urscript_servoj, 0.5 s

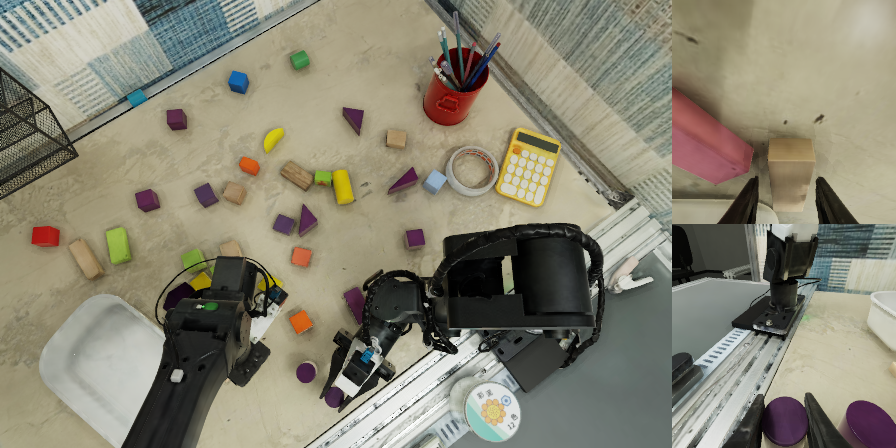R joints 55 116 20 80 -54 -12, 86 48 66, -33 93 -16, 95 33 -3, 30. L joints -39 106 64 -58 -7 34, 227 148 23, -6 20 -98, -96 -29 0, 39. Camera 151 1 762, 22 -15 -96, -57 -82 0
servoj([0.9607, 2.0192, 0.3475, 1.3949, -0.9376, -0.2123]) # right
rq_move(173) # right
servoj([-0.6746, 1.8442, 1.1202, -1.0086, -0.1259, 0.5874]) # left
rq_move(147) # left

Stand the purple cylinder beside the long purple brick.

servoj([0.9602, 2.0737, 0.3577, 1.4785, -0.9128, -0.1932]) # right
rq_move(184) # right
servoj([-0.6771, 1.8452, 1.0918, -0.9821, -0.1309, 0.5851]) # left
